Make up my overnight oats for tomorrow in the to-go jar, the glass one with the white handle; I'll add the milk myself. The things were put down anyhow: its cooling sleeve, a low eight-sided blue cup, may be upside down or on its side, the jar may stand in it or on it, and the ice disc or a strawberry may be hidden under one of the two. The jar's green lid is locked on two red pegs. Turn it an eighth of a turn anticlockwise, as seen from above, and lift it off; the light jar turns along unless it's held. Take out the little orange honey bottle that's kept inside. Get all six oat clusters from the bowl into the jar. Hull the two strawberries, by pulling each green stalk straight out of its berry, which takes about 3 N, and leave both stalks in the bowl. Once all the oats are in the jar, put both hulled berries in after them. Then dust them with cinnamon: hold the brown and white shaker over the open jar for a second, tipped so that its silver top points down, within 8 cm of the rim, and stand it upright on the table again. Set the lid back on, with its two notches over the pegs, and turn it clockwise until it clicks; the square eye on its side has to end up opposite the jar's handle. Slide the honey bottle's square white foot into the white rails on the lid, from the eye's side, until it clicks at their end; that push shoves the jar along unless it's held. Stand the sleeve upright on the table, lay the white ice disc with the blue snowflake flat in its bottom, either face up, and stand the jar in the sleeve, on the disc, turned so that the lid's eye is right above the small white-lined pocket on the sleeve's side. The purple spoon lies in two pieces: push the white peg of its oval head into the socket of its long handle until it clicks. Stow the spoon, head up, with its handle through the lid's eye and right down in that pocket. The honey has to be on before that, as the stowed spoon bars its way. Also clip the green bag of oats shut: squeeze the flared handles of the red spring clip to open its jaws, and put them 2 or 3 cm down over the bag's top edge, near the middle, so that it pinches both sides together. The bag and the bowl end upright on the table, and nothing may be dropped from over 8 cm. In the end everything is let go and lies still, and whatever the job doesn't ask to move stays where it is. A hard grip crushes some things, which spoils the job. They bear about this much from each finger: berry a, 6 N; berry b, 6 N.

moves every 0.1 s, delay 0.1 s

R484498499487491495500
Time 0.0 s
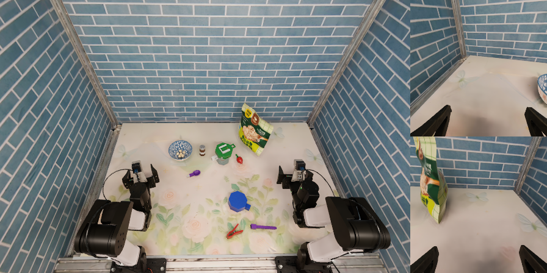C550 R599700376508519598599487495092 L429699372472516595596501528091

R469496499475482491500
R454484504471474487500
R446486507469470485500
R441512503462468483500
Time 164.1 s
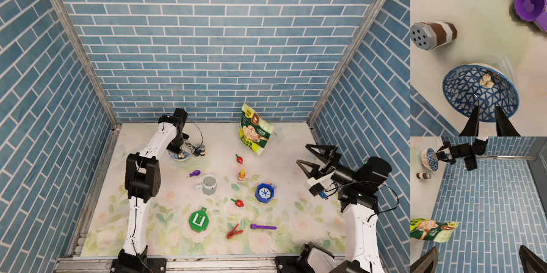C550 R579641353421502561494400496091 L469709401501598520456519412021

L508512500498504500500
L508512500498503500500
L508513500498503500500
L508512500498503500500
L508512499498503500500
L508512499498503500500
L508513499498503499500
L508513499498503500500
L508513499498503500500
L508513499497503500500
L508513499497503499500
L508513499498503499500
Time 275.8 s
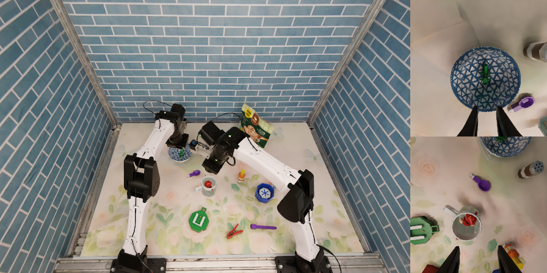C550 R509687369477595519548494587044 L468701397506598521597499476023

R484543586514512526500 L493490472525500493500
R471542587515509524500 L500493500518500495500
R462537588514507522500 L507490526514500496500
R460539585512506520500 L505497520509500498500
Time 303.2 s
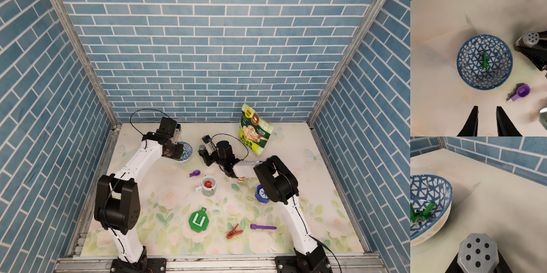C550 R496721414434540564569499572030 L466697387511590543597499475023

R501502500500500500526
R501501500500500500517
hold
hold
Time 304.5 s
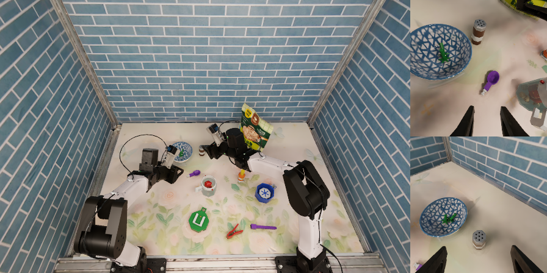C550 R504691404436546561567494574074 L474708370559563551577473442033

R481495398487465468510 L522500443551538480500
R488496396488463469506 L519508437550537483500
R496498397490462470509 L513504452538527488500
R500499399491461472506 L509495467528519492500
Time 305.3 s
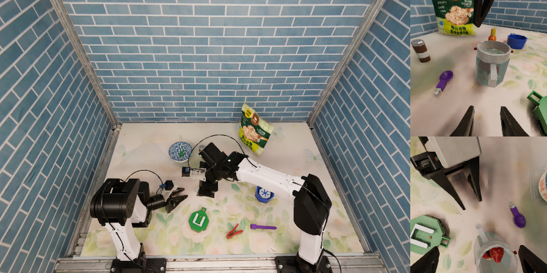C550 R492698350453588507495489599090 L481716350588523541543494410033

R513540427492469484500 L500495493504503499500
R514559446492478487500 L500497493503503499500
R514549468493488491500 L500497493502502499500
R506526485496494496500 L500498494
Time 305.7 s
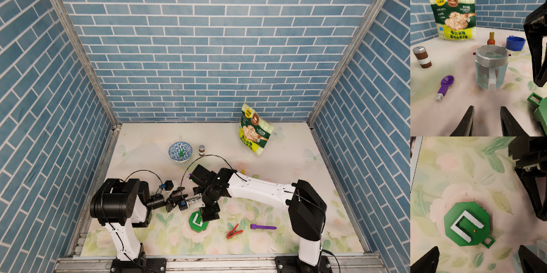C550 R494712329469594490465498594090 L481715350589521541542497409033

R498499493498496502500 L500498494
R496489495499498504500 L500499493
R499490493498498502500 L500499493
R500490491498498501500 L500499493
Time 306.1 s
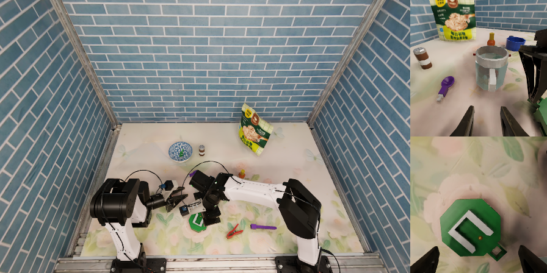C550 R494718329471595489463499593090 L481715350589521541542498409033

R501490490497498501500 L500499493
R502490491497498501500 L500499493
R502491491497499501500 L500499493
R502491491497499501500 L500499493
R502491490497499500500 L500499493
R503491490497499500500 L500499494
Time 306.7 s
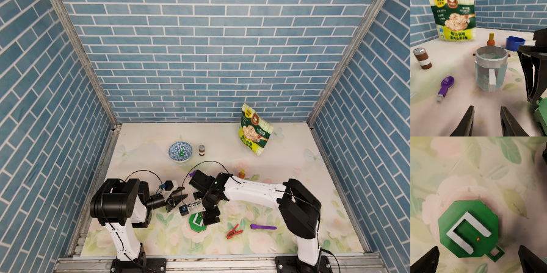C550 R494718329470595489462498593090 L481715350589521541542498409033

R503491490497499500500 L499499496
R503491490497499500500 L499499498
R503491490497499500500
R503491490497499500500
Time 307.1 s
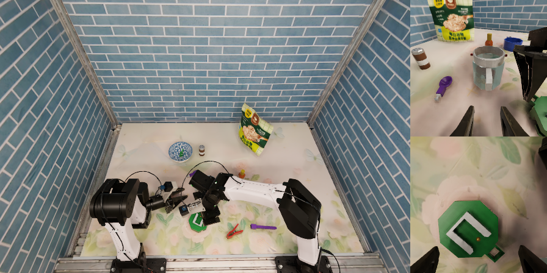C550 R494718329470595489462498593090 L481714349590520540541497409033

R503491490497499500500
R503491491497499500500
R502492493
R501494496
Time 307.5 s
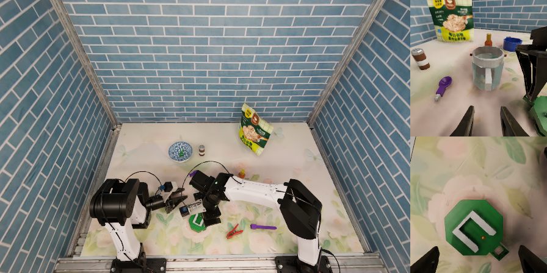C550 R494717327471595487462501592090 L481714349590520539541498409033

R500496498
R499497499
R499497499
R499497499
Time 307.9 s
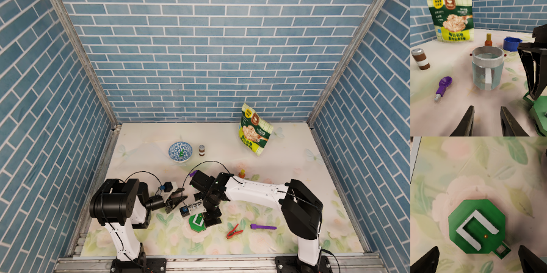C550 R495716327471595486462501592090 L481714349590520539541498409033

R499497500
R495504497 L514501506501499500500
R491512493 L527502512502499501500
R492511494 L536505517
R494510496 L533504522500497500500
R497508500 L522502523500495499500
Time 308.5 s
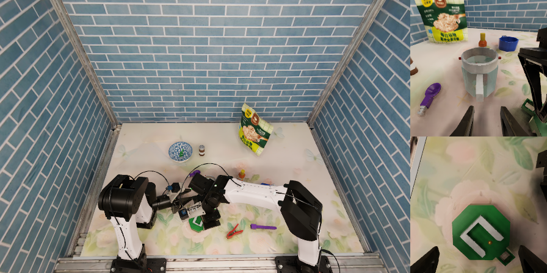C550 R493717324470594486460501592090 L489716349591521536537499407033

R496514501 L511501518499494499500
R495519501 L504500512499495499500
R494522500 L502500509499496500500
R495521500 L502500507499497500500
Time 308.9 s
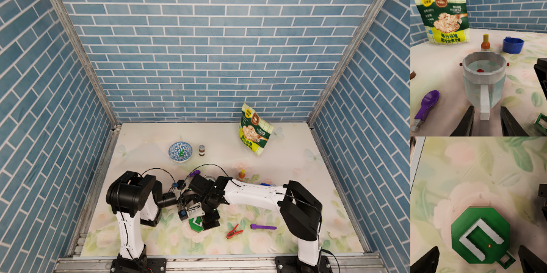C550 R493718324469594487460500592090 L493717352590520538539499408033

R496521500 L502500506
R496520500 L502500506
R496521500 L502500506
R496522500 L502500506
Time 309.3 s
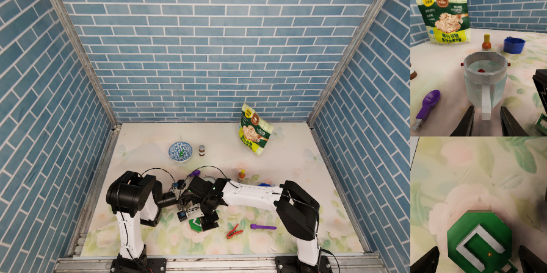C550 R492721324469594487460500592090 L493717353590520538539499408033

R496522500 L502500506
R496520500 L502500506
R497517500 L502500505
R499515500 L501501503
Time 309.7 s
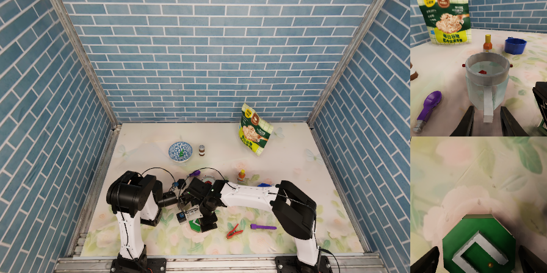C550 R491723324469594487460500592090 L493716353590520539540499408033

R500514500 L500502501
R500514500 L500502500
R500513500
R500513500
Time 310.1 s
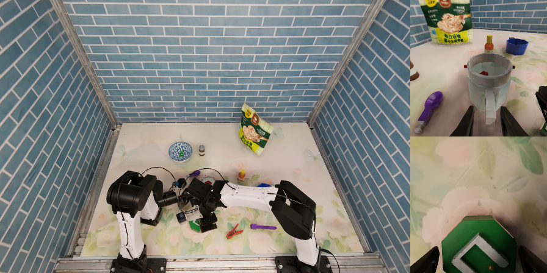C550 R491724324468594487460500592090 L493716354590520540541499409033

R500513500
R500513500
R500513500
R500513500
R500511500
R500507500
R500502501
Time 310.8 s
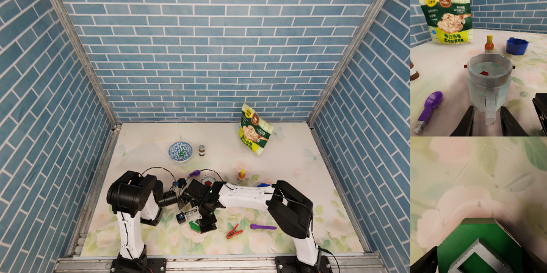C550 R491727324470594486461501592090 L493716354590520540541499409033

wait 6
L501501499
L502502499
L502501499
hold
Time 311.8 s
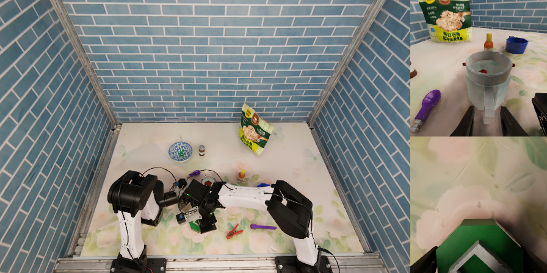C550 R490727324470594486461501592090 L494717354590521539541498409033

L500497501
L500497501
L500497500
L500496500
R500500500500500500494 L500496500502500499494
R500500500500500500494 L500496500502500499494
R500500500500500500488 L500496500502500499488
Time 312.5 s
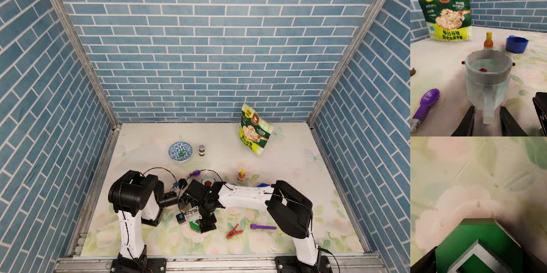C550 R491727324470594486461501592086 L494718354589522539541497409030

R500500500500500500488 L500496500502500500488
R500500500500500500488 L500497500502500500488
R500500500500500500488 L500497500502500500490
R500500500500500500494 L500497500502500500491
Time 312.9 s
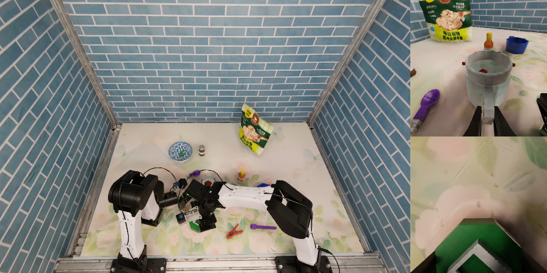C550 R491727324470594486461501592079 L494718354589521539541497409013

R500500500500500500494 L500497500502500500493
R500500500500500500494 L500497499502500500494
R500500500500500500504 L500497499502500500495
L500497499502500500495
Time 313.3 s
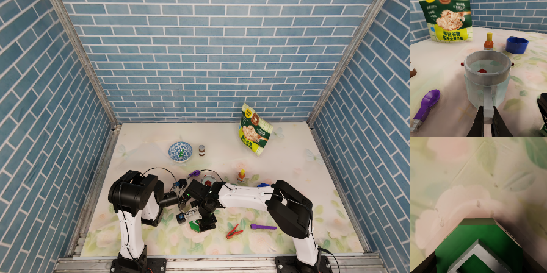C550 R491727324470594486461501592079 L494717354589521540541497409010

R503469498499500499500 L500497499501500500504
R506437496499500498500 L500497499
R516418490 L500497499
R524407484 L500498500
R538411491 L500497500
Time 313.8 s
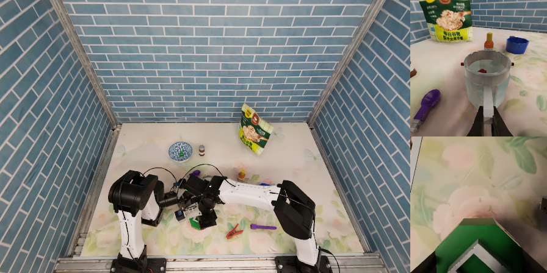C550 R492715324472595486462502592079 L494717354589521540541497409010

R545420502499498499500 L500497500
R542433526498497498500 L500497500
R541441544498497498500 L500498500
R536450556497495499500 L500498499
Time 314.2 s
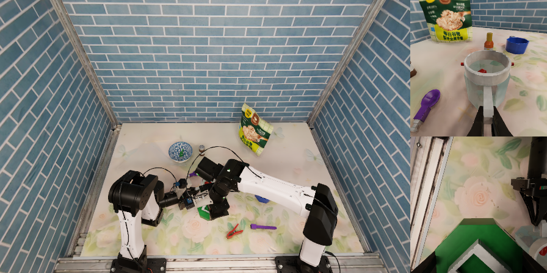C550 R501691329470595488463500593079 L494717354589521540541497409010

R529462559496492499500 L500498500
R515493559496491498500 L500498500
R503515557496490499500 L500498499
R490539537496491499500 L500498500
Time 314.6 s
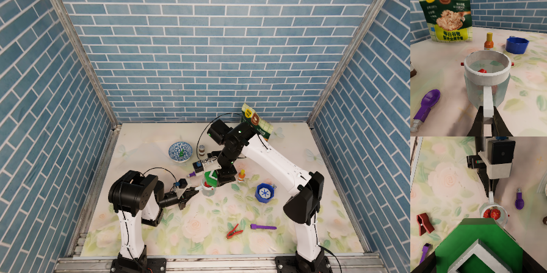C550 R506681355469595491464497593079 L494717354589521540541497409010

R478551522496492501500 L500498500
R483547504496494501500 L500498499
R487538499498495503500 L500497500
R491521498500496504500 L500497500
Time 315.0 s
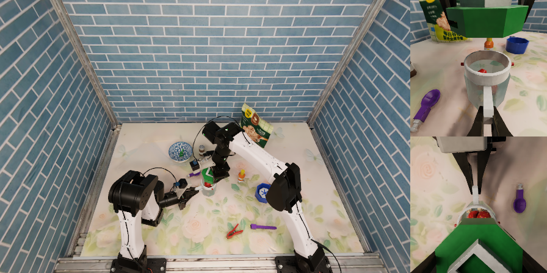C550 R503698363474595485460503592079 L494717354589521540541497409010

R492505499501497505500 L500498500
R491491501502497507500 L500498500
R493488499502497506500 L500498499
R495489497501497505500 L500498500
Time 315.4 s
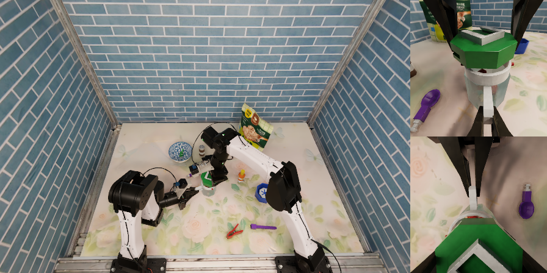C550 R502705363474595485460503591079 L494717354589521540541497409010

R496489495500497504500 L500498500
R497489495500497504500 L500498500
R497488495500497504500 L500498499
R497488495499497504500 L500498500
R497488494499498504500 L500498500
R498488494499498504500 L500498500
R498488494500498504500 L500498500
R498488494499498503500 L500498500
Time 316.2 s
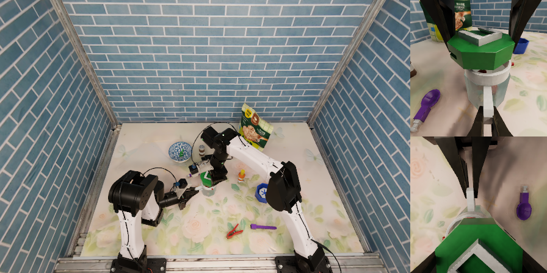C550 R502705364473595486459502591079 L494717354589521540541497409010

R498488495499498503500 L500498500
R497486495500498504500 L500498499
R496485496500498504500 L500498500
R496486496500498504500 L500498500
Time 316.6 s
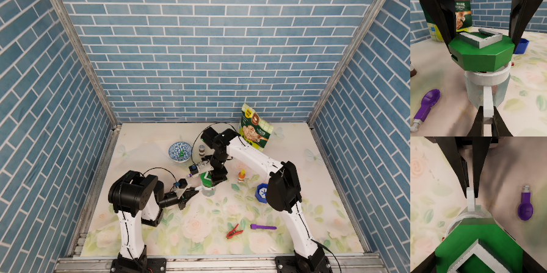C550 R502705364473595485459503591079 L494717353589521540541497409010

R497486496500498504500 L500498500
R496485496500498504500 L500498500
R496485496500498504500 L500498500
R497485496500498504500 L500498501
R496485496500498504500 L500498501
R496485496500498504500 L500498501
R496485496500498504500 L500498501
R496485496500498504500 L500498501
R496486493500496504500 L500498501
R496488491500495504500
R498491489500494503500
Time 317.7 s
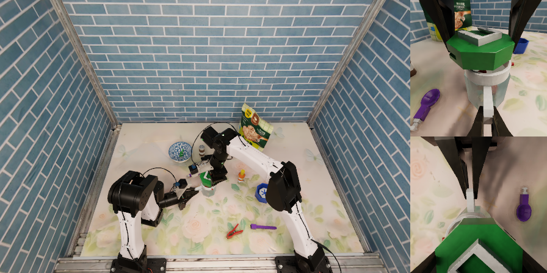C550 R501705363472595485458502591079 L494717353589522540541497409010

R499491490500496502500
R501491492501497502500 L501498500
R501490494501498502500 L501498500
R501489496501498502500
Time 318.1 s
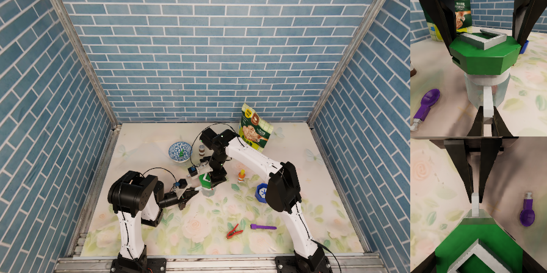C550 R501705361472595483456503590079 L494717353589522540541497409010

R500489497501498502500
R500489497501499503500
R500489497501499503500
R500489497501499502500
R500489497
R500489497
R500489498502499502500
R500489498501499502500
R500489498
R500489498502499502500
R500489498502499502500
R500489498501499502500
R500489498
R500489498
R500489498502499502500
R500489498502499502500
R500489498
R500489498
R500489498
R501490498
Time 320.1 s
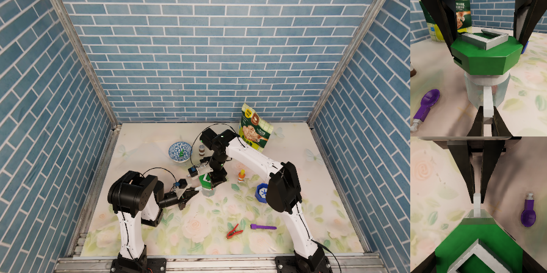C550 R501704361472595483455503589079 L494717353589521540541497409010

R501492498
R501494498
R501494498
R501494498
R502497497
R503499496500500501500
R503499496
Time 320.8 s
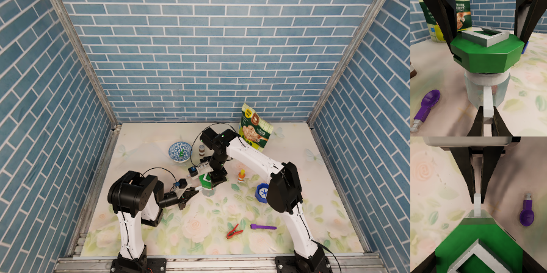C550 R501704361472594483455502589079 L494717353589521540541498409010

R501497498
R500494499
R500494499
R500494499
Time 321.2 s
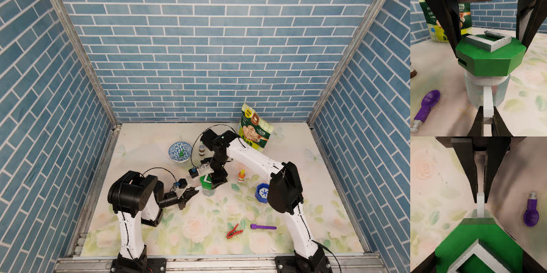C550 R501705360472595483455503589079 L494717353589521540541498409010

R501494499
R501494499
R501494499
R501494498
R501494498
R501494499
R500494499
R500494499
R500494499
R500494499
R500494499
R500494499
R500495499
R501498499
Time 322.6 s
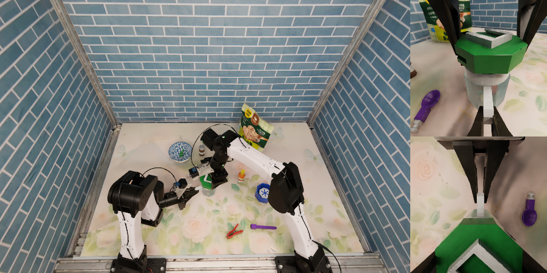C550 R501704360471594484455502589079 L494717353589521540541498409010

hold
R501502499
hold
hold
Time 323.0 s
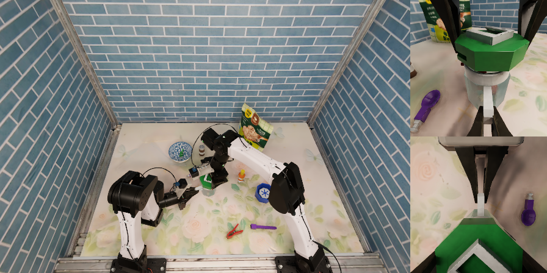C550 R501703360471594484455502589079 L494717353589521540541498409010

hold
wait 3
R500502501500501500500
R499505502
R499506502
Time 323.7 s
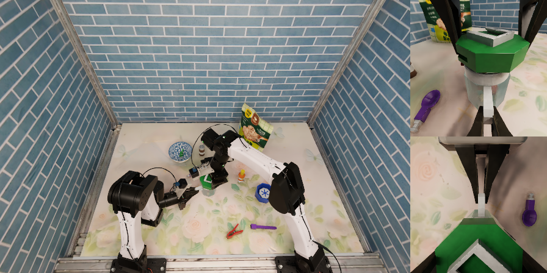C550 R501704360471594483455502589079 L494717353589521540541498409010

R499505502
R500504502
R500503501
R500503501
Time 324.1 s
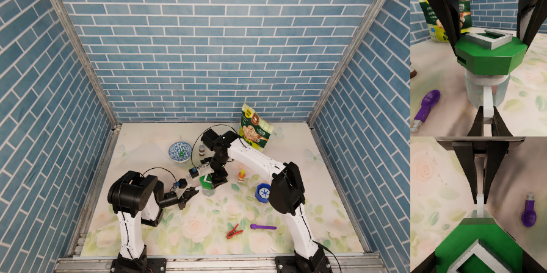C550 R501704360470594484455501589079 L494717353589521540541498409010

R500504501
R500503501
R500503501
R500503501
R500503501
R500503501
R501503501
R501503501
R500503501
R500503501
R500503501
R501503501
R501503501
R500503501
R500503501
R500503501
R500503501
R500503501
R500503501
R500503501
R500503501
R500505502500502500500
R499507503500503500500
R499512502
R500514500
R501515499
